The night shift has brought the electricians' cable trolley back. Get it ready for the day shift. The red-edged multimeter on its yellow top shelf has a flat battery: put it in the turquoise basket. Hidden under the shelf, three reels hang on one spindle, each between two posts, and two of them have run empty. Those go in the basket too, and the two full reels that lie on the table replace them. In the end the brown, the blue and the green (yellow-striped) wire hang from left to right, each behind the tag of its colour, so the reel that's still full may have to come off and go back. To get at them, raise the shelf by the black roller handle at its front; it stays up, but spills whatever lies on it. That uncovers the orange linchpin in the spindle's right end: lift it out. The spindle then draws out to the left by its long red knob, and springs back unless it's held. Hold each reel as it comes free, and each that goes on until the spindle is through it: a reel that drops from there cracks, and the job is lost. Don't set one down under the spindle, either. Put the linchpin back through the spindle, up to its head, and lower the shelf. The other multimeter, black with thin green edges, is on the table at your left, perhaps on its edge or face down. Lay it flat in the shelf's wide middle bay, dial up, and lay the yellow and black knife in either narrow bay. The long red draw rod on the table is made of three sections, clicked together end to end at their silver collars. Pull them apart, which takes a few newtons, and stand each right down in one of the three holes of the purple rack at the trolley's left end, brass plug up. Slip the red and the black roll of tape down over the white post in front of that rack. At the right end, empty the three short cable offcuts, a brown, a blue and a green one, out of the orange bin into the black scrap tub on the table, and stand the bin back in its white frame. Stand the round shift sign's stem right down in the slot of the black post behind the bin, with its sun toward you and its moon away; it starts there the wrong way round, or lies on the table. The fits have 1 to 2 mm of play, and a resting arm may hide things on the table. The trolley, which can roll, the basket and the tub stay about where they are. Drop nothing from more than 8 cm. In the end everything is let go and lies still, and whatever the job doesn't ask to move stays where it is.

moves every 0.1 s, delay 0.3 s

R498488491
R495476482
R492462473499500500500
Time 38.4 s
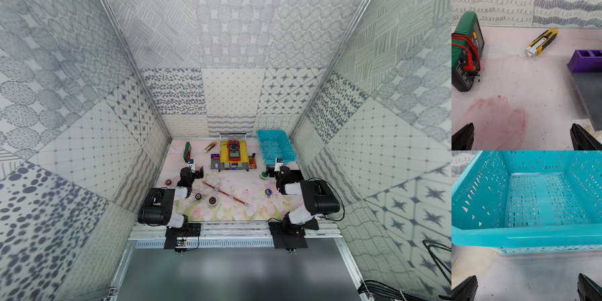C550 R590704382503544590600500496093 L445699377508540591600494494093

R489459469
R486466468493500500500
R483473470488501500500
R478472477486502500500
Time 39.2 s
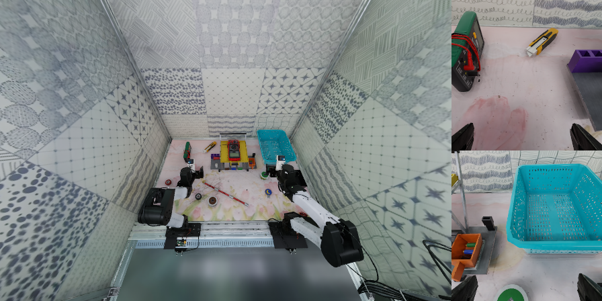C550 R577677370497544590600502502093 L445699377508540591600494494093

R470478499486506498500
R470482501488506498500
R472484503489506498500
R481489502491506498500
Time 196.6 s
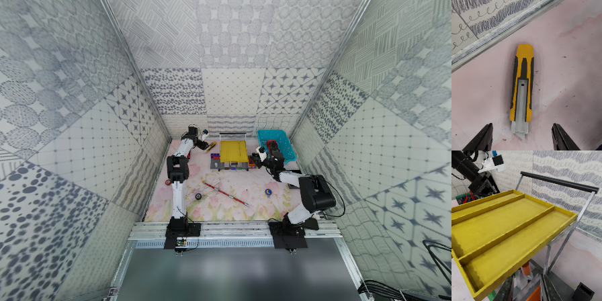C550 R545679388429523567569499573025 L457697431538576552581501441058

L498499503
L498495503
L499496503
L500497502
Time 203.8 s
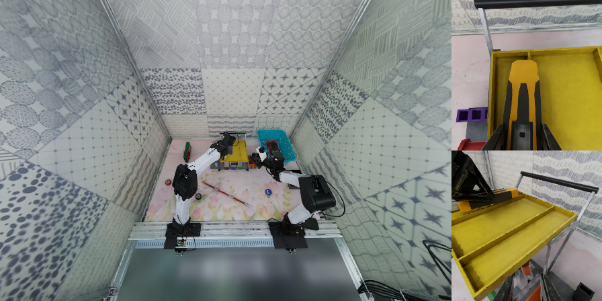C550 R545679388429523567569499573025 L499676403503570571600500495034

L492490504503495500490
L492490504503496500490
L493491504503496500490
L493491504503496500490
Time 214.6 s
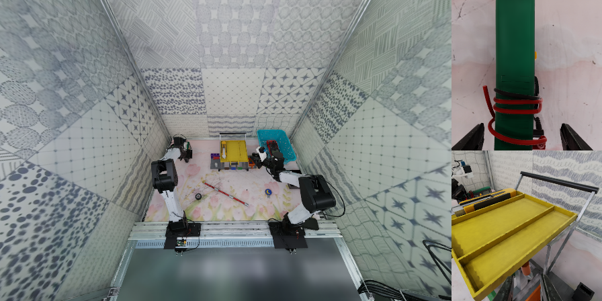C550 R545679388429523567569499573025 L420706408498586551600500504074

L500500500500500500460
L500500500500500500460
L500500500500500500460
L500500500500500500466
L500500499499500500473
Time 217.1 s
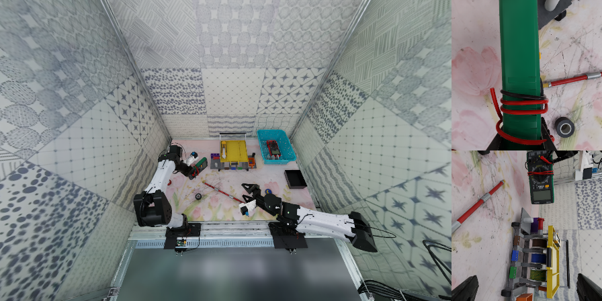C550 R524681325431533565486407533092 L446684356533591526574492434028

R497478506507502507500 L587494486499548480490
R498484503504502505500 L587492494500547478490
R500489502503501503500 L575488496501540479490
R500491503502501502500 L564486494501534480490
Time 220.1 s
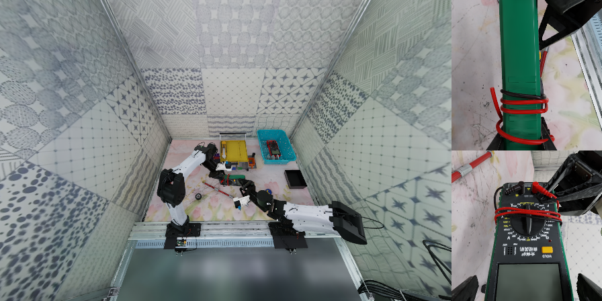C550 R520682336439527575484404521092 L497683345561574473480482404028

R497498499
R498499499
hold
hold
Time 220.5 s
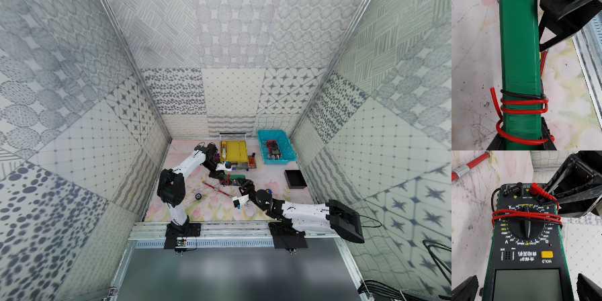C550 R520682336438526574485403521092 L497683345561574473480482404028

hold
hold
hold
hold
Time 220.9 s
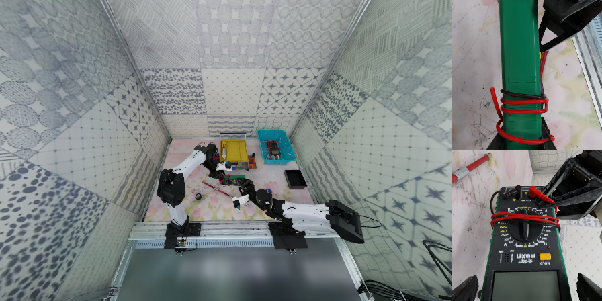C550 R519682336437525573484403520092 L497683345561574474480482404028

R499502504499499499500
R497502507
R494503509
R491504508
R490503507
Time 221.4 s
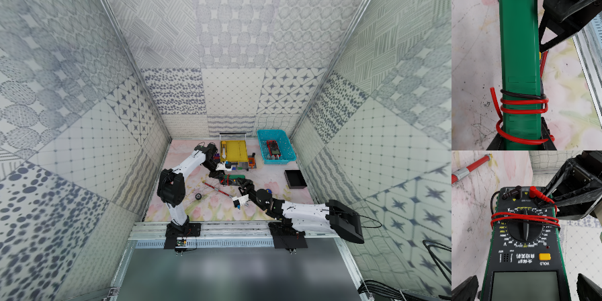C550 R519682337437526573484403520092 L497683345561575474480483404028

R491501507
R492498506
R493498506
R493499506
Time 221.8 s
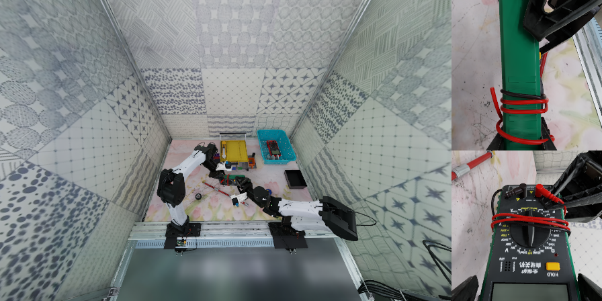C550 R517684340437528573482404522092 L497683345561575474480483404028

R494501506
R495501503
R497500501
R498499500
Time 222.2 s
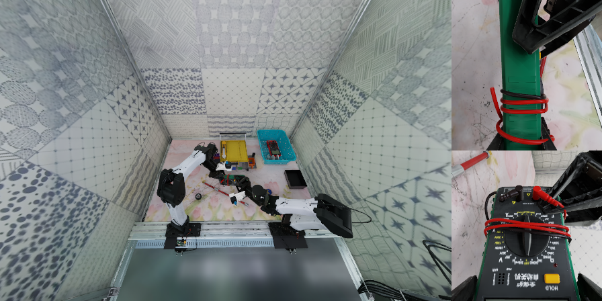C550 R515684342437527573483404521092 L497683345561575474480483404028

hold
hold
hold
R500500500500499500460
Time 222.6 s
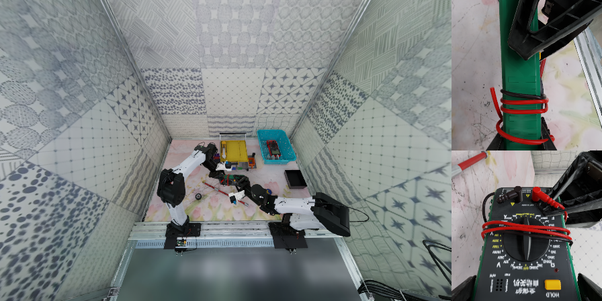C550 R514684343437527573484404521092 L497683345561575474480483404028

R500500499500499500460
R500499500500499500460
R500499499500499500460
R500499499500499500460
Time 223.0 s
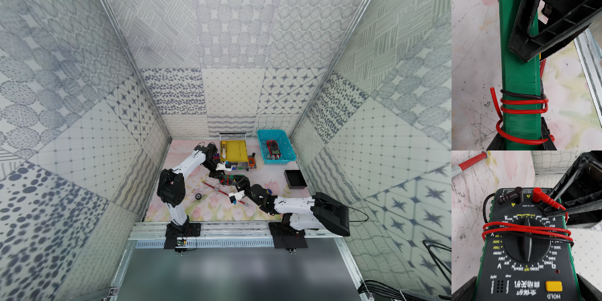C550 R514684343437527572483404521085 L497683345561575474480483404028

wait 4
L500500500500500500540
L500500500500500500540
L500500500500500500535
R500493502502502503490 L499502499500500500505
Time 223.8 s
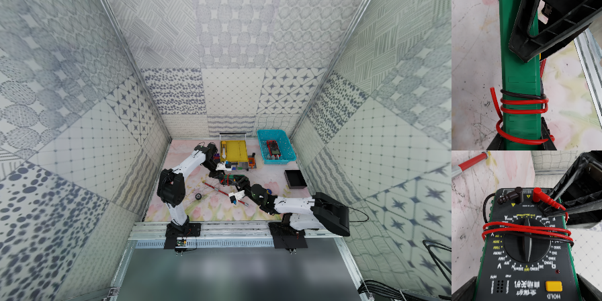C550 R514685343436527572483404521085 L497683345561575474480482404034

R500491503502502504490 L499503499
R500491503502502504490 L499503499
R500491503502502504490 L499503498
R499491502502502504490 L499504498
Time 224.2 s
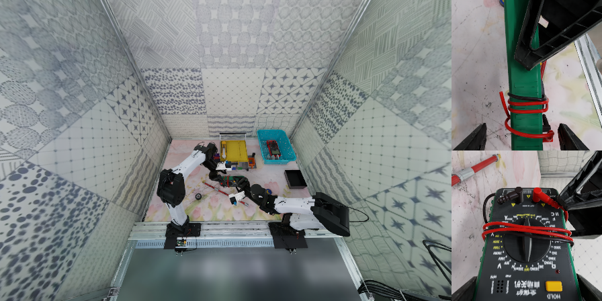C550 R514687342436531570479405523085 L497682346562574475480483403069

R500493502502502503490 L490494502
R501496502 L481484506
R501498501 L473474509499499501500
L470469510499498501500
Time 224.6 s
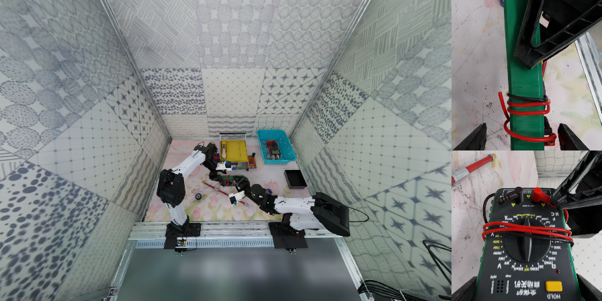C550 R514685342436528571482404521085 L497682346562574474480484403069

R500502500 L463478503497488503500
R500502499 L457488497496479504500
R500502499 L449495494497467505500
R500502499 L446497496500460505500
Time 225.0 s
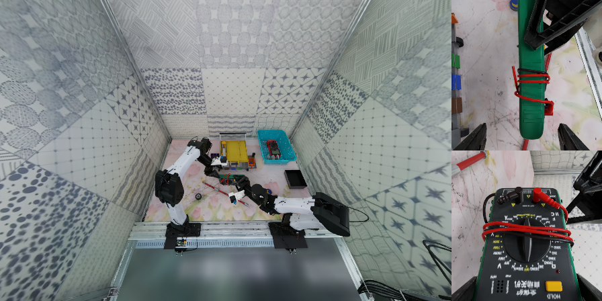C550 R514684343436526573483404520085 L489672351564574481485488402069

R500493507496504505490 L446499503502455506500
R500485515492509510490 L445502508502453507500
R500470528487517518490 L444504512502452507500
R500456538484524524490 L442505513502451507500
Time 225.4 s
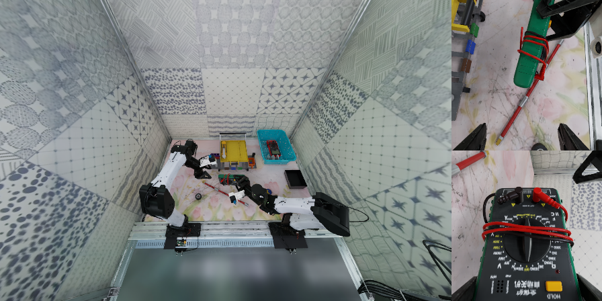C550 R514684343437526573484404521085 L472669346565576504520487403069

R503450545482529528490 L440504512502450506500
R506455546479530528490 L438503511502449506500
R508469546476530527490 L437502511502449506500
R508482545474530526490 L436502511502449506500
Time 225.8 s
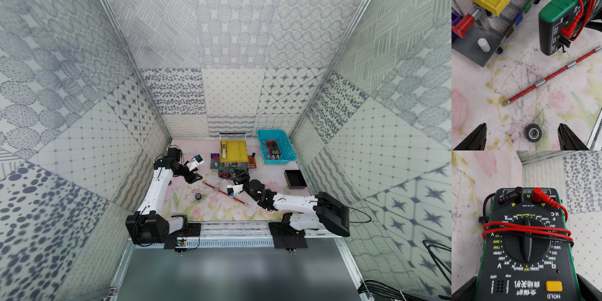C550 R512670352445521581511406533085 L456669345553578535563492423069

R509495544473530525490 L443502511502455505500
R509502542473530525490 L449502510502461505500
R510508542473531526490 L464501510501473504500
R510512541474531526490 L475500509501483503500
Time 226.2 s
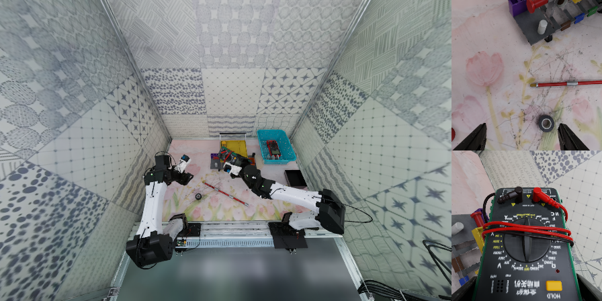C550 R512655366462523590550424541085 L439669345528578556591496459069

R511519541474531526490 L483500509501490503500
R512525539474531526490 L487500508501493503500
R513530538474532526490 L489501507501494503500
R513532537474532526490 L489501507501494503500
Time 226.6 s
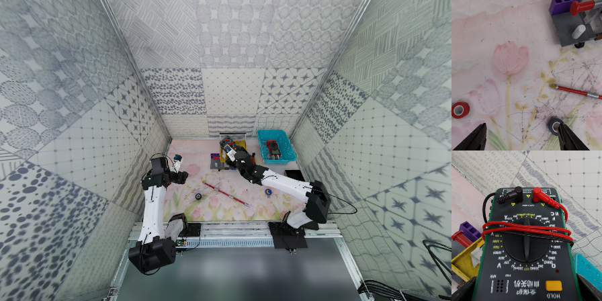C550 R511653380479535591581454537085 L433669346517578560597497476069

R513534531476529524490 L491501506501495503500
R513537525478526521490 L494501504500497502500
R511543511482517513490 L496502503
R508547503486510506490 L499502501
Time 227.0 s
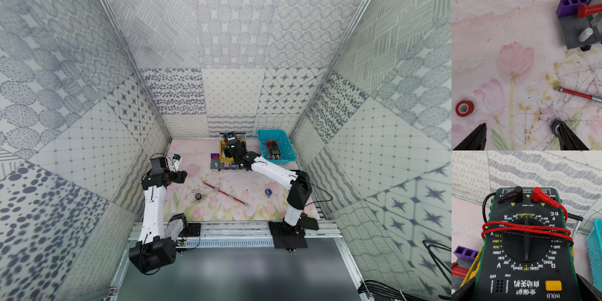C550 R511657395492549587598488516085 L431669347513578561598500480069

R507538496490505500490
R507529496493502497490
R506522498494501496490
R505518499495501496490
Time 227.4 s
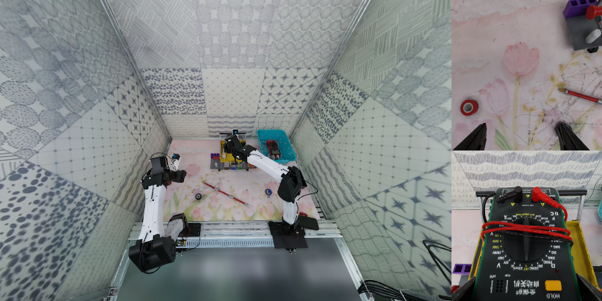C550 R513664399497557582600503502085 L430670348511578561598501482069

R505515499496501496490
R505515499496501495490
R505514499496500495490
R505513499496500495490
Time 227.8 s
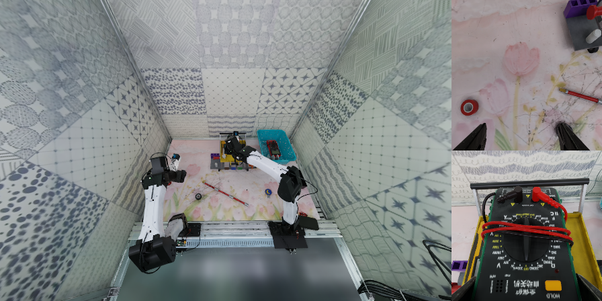C550 R514666399497559581600504501085 L430670348511578561598501482069

R504508498497500496490
R503503499
R502499500
R501497501
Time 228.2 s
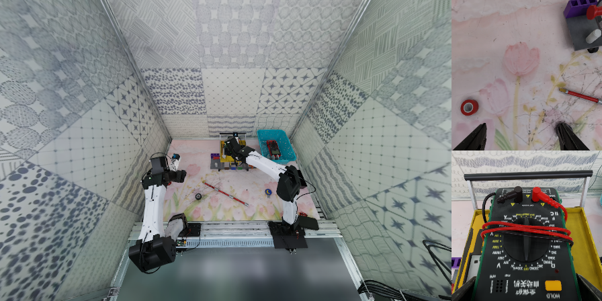C550 R514670398499562579600501501085 L430670348511578561598501482069

R500497501
R500496501
R500496501
R500496501
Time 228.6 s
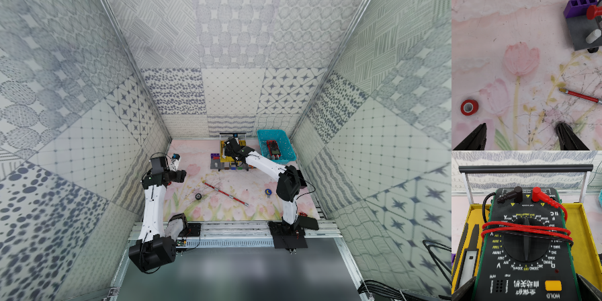C550 R514671398499563578600500501085 L430670348511578561598501482069

R500496502
R500496502
R500497501
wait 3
R501505501
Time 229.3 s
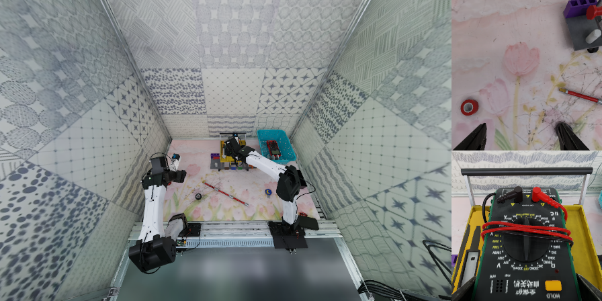C550 R514670398499562578600500501085 L430670348511578561598501482069

R500510501
R500514502
R500519501501500499490
R501522501
R501521501
R500517502
R500514502
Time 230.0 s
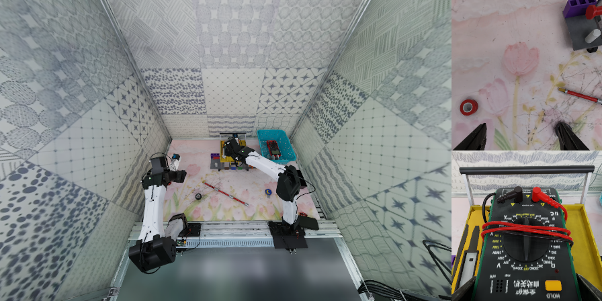C550 R514673398499562578600500501085 L430670347511579561598500482069

R500515501
R500517500
R501516500
R501512500
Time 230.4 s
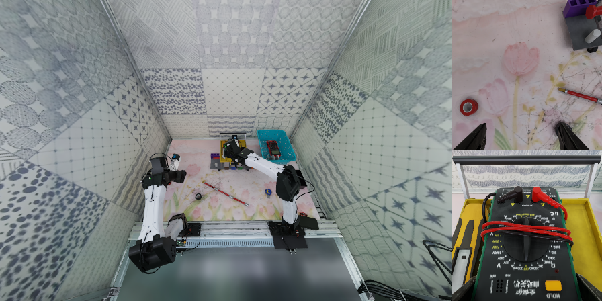C550 R514676399499562579600500502085 L430670347511579561598500482069

R501509500
R501508500
R501508500
R501508500
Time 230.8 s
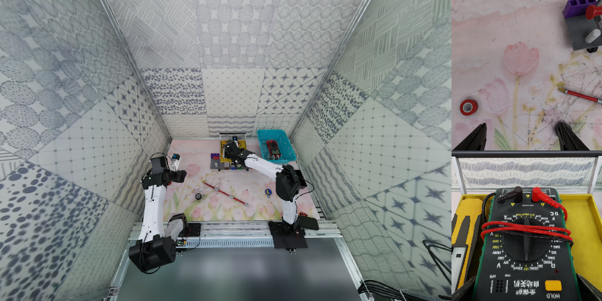C550 R514678399499562579600500502085 L430670347511579561598500482069

R501507499
R501505500
R500502500
hold
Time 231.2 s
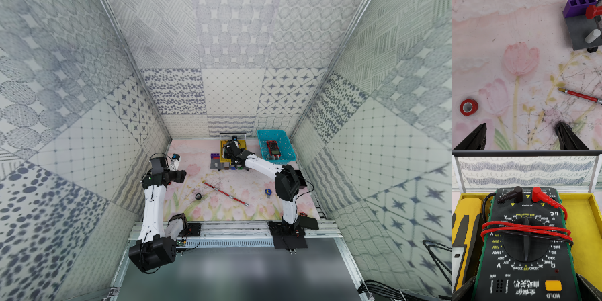C550 R514679399499562579600499501085 L430670347511579561598500482069

hold
hold
R500500500500499500514
R500500500500499500508
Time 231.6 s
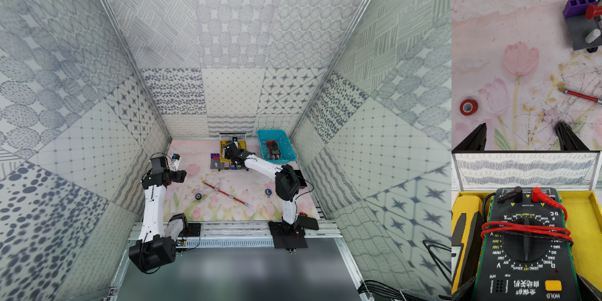C550 R514680399500561579600499501085 L430670347511579561598500482069

R500500500500500500507
R501504497
R502506495496499499500
R501507495496499499500
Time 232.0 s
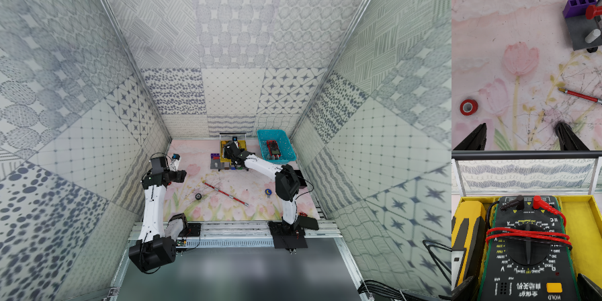C550 R514678400499559580600500501092 L430670347511579561598500482069

R501496495496499499500
R501484495497499499500
R499471496
R496462496500498502500
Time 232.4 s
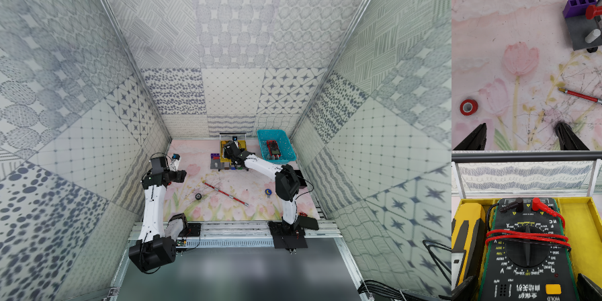C550 R515679399500560580600499500092 L430670347511579561598500482069

R501452491502498502500
R506445485504498501500
R523456470509498501460
R537467458514498501460
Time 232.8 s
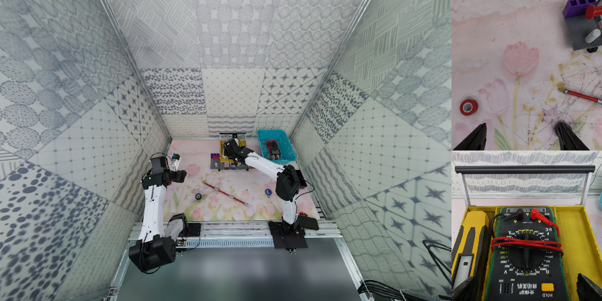C550 R514671400500560580600499500092 L430670347511579561598500482069

R547496449516499501460
R543512454519499502477
R536525462520500504486
R532529467520500505500
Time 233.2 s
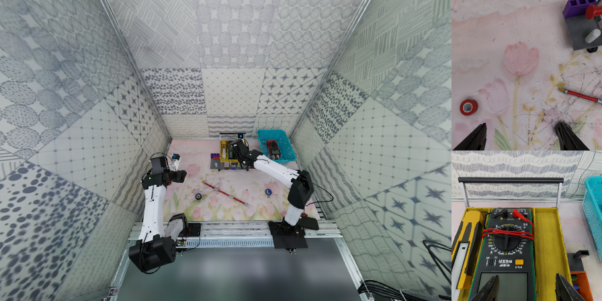C550 R527665387500555583600497502044 L430670347511579561598500482069

R526531473519500506500
R523533476519500507500
R518531486517500508500
R515527493516500508500
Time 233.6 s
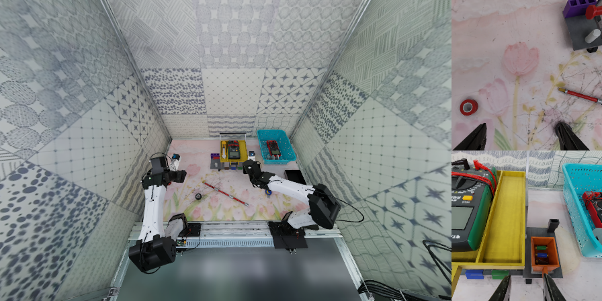C550 R543683371502546589600493501030 L430670347511579561598500482069

R505511513514500508500
R499500526512500508500
R494488525510499508500
R489484516508497507500
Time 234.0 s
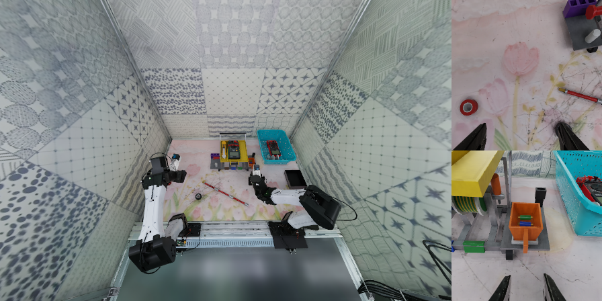C550 R551700366502539592600493501030 L430670347511579561598500482069

R487484509506496506500
R488489506504496504500
R490492504503496503500
R490493503502497503500
